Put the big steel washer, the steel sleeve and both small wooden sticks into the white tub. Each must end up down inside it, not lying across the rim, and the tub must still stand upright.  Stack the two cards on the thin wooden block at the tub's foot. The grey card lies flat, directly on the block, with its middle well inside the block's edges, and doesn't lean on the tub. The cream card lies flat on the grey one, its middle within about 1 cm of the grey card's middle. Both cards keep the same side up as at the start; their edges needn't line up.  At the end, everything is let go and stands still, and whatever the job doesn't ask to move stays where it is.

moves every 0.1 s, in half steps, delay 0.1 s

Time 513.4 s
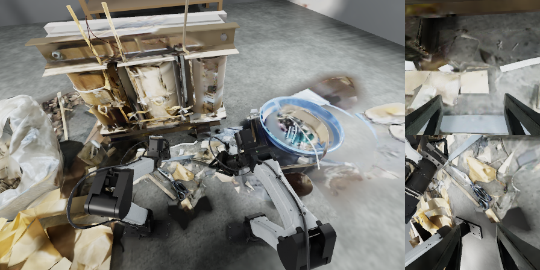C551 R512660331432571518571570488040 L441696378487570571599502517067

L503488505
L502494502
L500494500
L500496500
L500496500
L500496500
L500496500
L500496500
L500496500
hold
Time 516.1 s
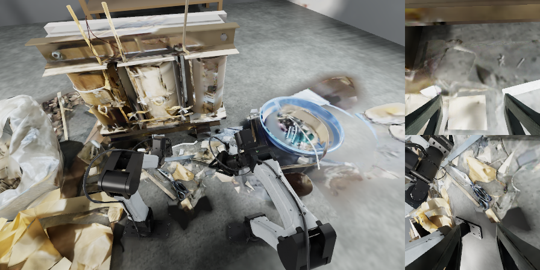C551 R512660331432571518571570488040 L442703388487565575598500518067

L493538485490502500500
L492540483490502502500
L492540483488502502500
L492542483488502502500
L494544481488502501500
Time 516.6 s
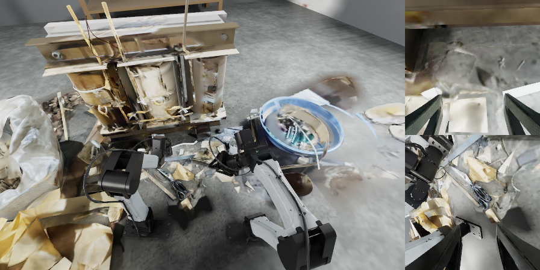C551 R512660331432571518571570488040 L442702389486564576598500518067

L494542481488502501500
L494544481488502501500
L494540481488502501500
L495528485490500500500
L498512492
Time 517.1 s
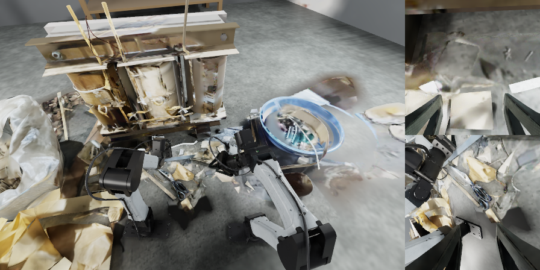C551 R512660331432571518571570488040 L441707387486567573598501518067

L501504496
L499504496
L499504496
L499504496
L499504496
L499504496
L500504498
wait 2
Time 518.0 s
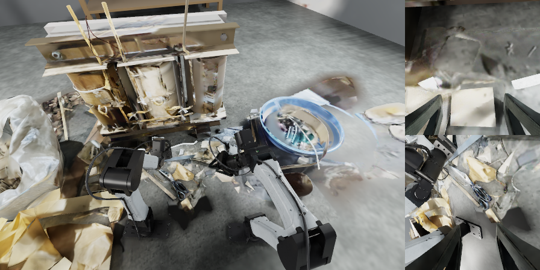C551 R512660331432571518571570488040 L440708387486568572598501518067

hold
hold
hold
L500498502502500500460
L500498502502500500460
L500498502502500500460
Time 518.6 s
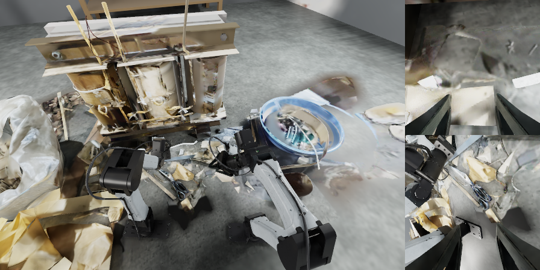C551 R512660331432571518571570488040 L441708386487569572598501517046

L500498502502500500460
L500498502502500500460
L500498502502500500460
L499490486498500500490
L497482468496500501490
L485464456
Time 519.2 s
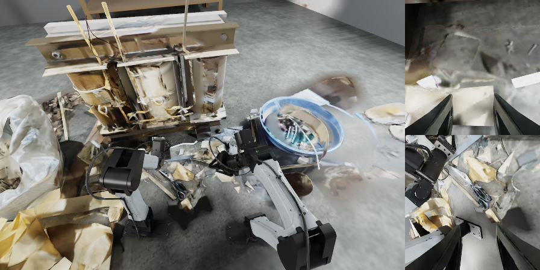C551 R512660331432571518571570488040 L441708386487569571599501517044

L472446447
L454438455
L441446455498498500490
L437460454
L439468452494502501490
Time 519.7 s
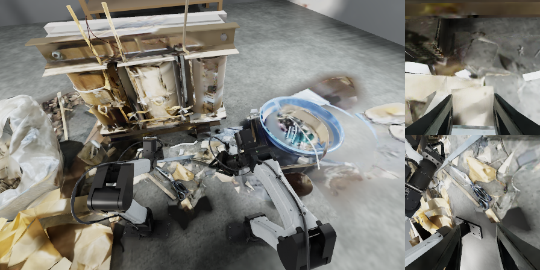C551 R512660331432571518571570488040 L432698379484568572598500522044

L440464458
L441460461498506502490
L442456467500506502490
L441452472502506502490
L441452472502506502490
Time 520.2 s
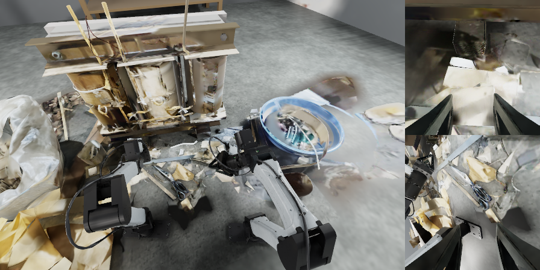C551 R512660331432571518571570488040 L416693372481569570597500526044

L439450474505506503490
L438448478505506503490
L438452478505506503490
L436460479504506501490
L438468476504506501490
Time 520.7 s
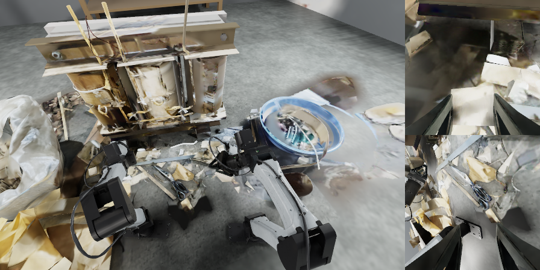C551 R512660331432571518571570488040 L400689365478570568595499531044

L438474476502506502490
L437480481502506502490
L435486481502506502490
L435488481502506502490
L430486486505504503490
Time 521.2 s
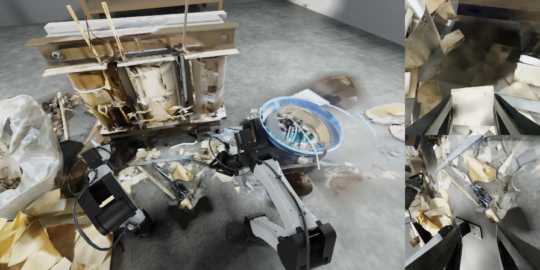C551 R512660331432571518571570488040 L384688358476570567593499536044

L427484493508504507490
L451482502508506507490
L447484503508506507490
L438484505508504509490
L417488503508498509490
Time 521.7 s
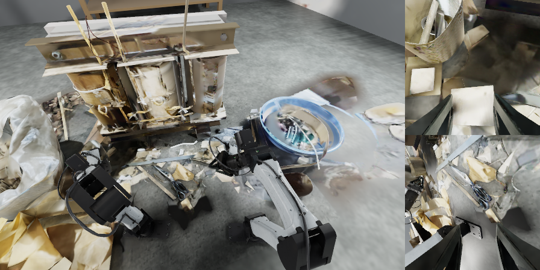C551 R512660331432571518571570488040 L372691353475571566592497538044

L413494504508496509490
L414498510506496509490
L419498515506496511490
L436492516506498511490
L450496517508498510490
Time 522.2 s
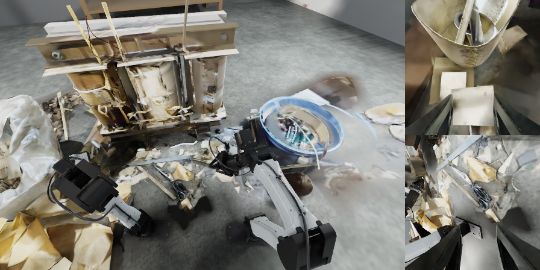C551 R512660331432571518571570488040 L357697352471572563589497545044

L459498517508500510490
L461500517508500510490
L464498516508500509490
L466488515508500509490
L471486516508500509490
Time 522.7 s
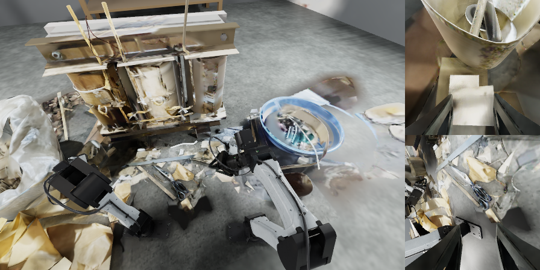C551 R512660331432571518571570488040 L352702352469571563589497546044

L477488515506500509490
L480492512506500509490
L482496510506500507490
L484498510506500507490
L488496509505500505490
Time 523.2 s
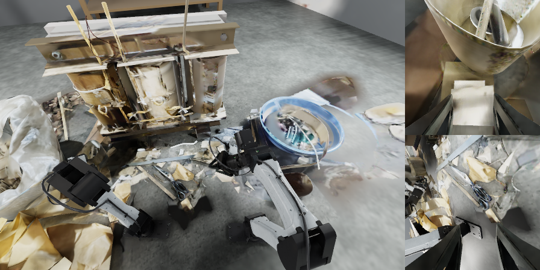C551 R512660331432571518571570488040 L350703353468570564589499546044

L489494506
L493492506
L495492503
L495494503
L497494503
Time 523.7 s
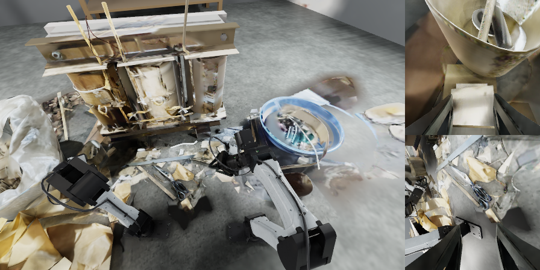C551 R512660331432571518571570488040 L349703354466569564589500546044

L497496503
L497496503
hold
hold
hold
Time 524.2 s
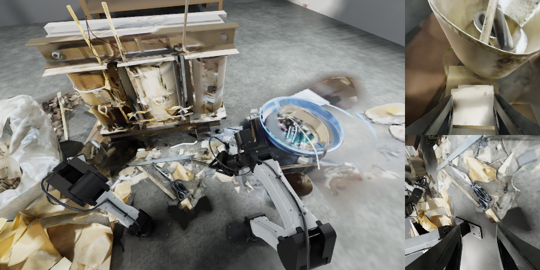C551 R512660331432571518571570488040 L349703354466568565588500547044

hold
L500504502
L500508502
L500510500
L500512500
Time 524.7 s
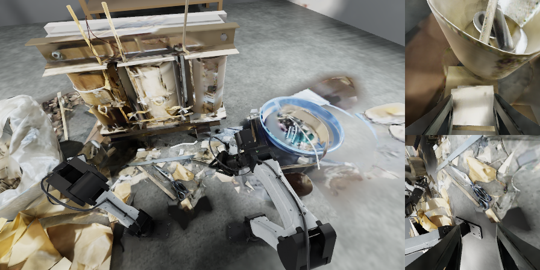C551 R512660331432571518571570488040 L349703354466568565589500547044

L502508500
L504508499
L504504499498500498519
L503504497498500498519
L505506497498500498517
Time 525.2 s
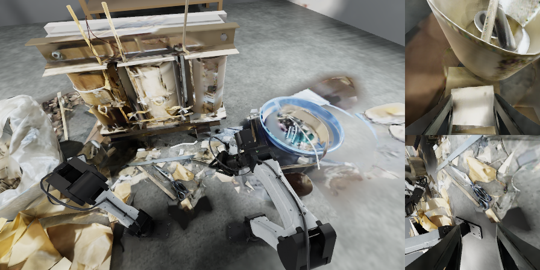C551 R512660331432571518571570488040 L348704354466567566589500546053

L505506497
L505506497
L505506497
L513492493500502498500
L520480488501504496500
L525462474
L527440462500502498500
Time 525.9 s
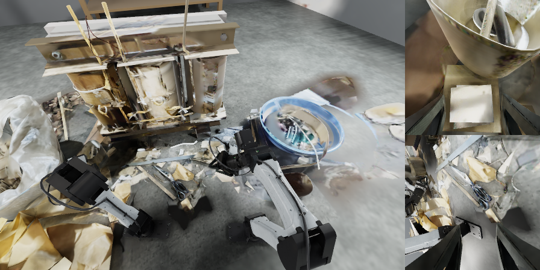C551 R512660331432571518571570488040 L349705354467568565589498546062

L525418456
L527416455
L533426454498504502500
L537436453
L537448462
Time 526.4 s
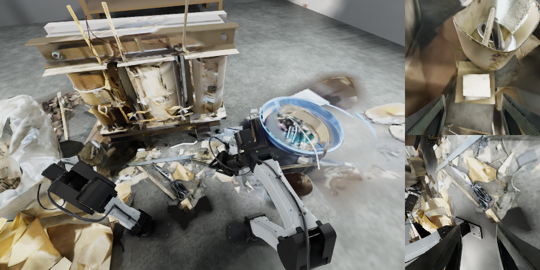C551 R512660331432571518571570488040 L351691346465567566588499548062

L535458470
L529472482
L522480489
L515482495
L512478498
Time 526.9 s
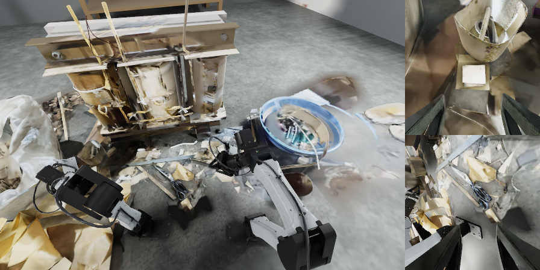C551 R512660331432571518571570488040 L354687342467569565588498548062

L510476498
L508478498
L504486499
L500496500
hold
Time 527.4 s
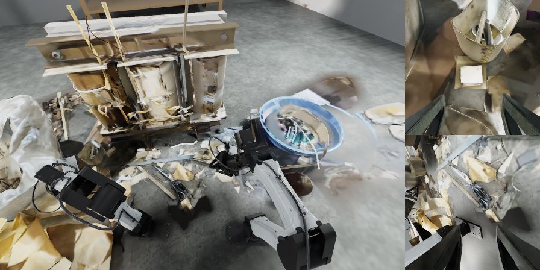C551 R512660331432571518571570488040 L355684341467568566589499546062

hold
hold
hold
hold
hold
